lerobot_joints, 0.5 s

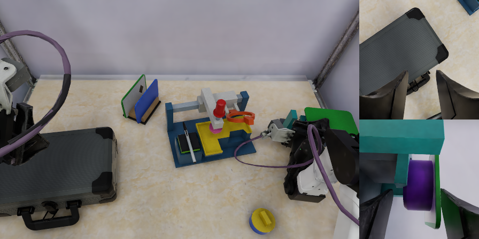R joints -7 131 42 88 19 -90, 467 -456 76, 90 -44 -4, 4 -2 100, 62. L joints 1 63 83 -63 20 18, 269 267 321, 69 -32 -64, -43 -90 -1, 38. Camera 8 5 719, 61 -2 -79, -1 -100 2
{"right_j1.pos": -7.2, "right_j2.pos": 130.8, "right_j3.pos": 41.9, "right_j4.pos": 87.8, "right_j5.pos": 18.7, "right_j6.pos": -89.6, "right_grip.pos": 72, "left_j1.pos": 1.5, "left_j2.pos": 62.7, "left_j3.pos": 83.3, "left_j4.pos": -62.7, "left_j5.pos": 20.0, "left_j6.pos": 18.0, "left_grip.pos": 44}

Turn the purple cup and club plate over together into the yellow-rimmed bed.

{"right_j1.pos": -7.2, "right_j2.pos": 129.3, "right_j3.pos": 41.6, "right_j4.pos": 87.5, "right_j5.pos": 18.7, "right_j6.pos": -89.4, "right_grip.pos": 14, "left_j1.pos": 1.5, "left_j2.pos": 62.7, "left_j3.pos": 83.3, "left_j4.pos": -62.7, "left_j5.pos": 20.0, "left_j6.pos": 18.0, "left_grip.pos": 44}
